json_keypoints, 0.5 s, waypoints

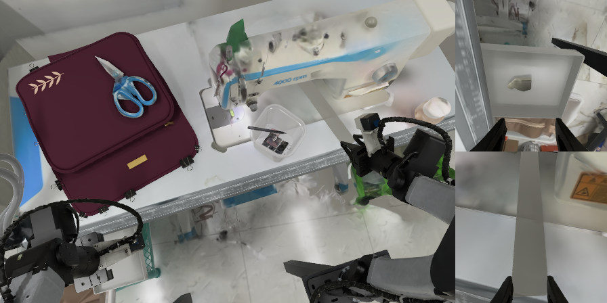R 309 -375 13, 76 17 -62, 21 -98 -1, 36. L 205 272 25, 0 1 -100, -100 -8 0, 54. Camera 143 -10 751, 30 -7 -95, -29 -96 -1
{"right": {"points": [217.0, -395.2, 88.1, 302.5, -347.3, 13.5, 314.5, -402.0, 13.1]}, "left": {"points": [205.1, 271.2, 144.8, 168.0, 269.2, 24.9, 241.4, 275.4, 24.7]}}

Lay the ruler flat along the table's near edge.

{"right": {"points": [214.7, -394.9, 114.0, 302.4, -354.8, 39.9, 310.9, -393.5, 39.6]}, "left": {"points": [205.4, 271.2, 144.8, 167.8, 269.2, 25.0, 241.4, 275.4, 24.6]}}
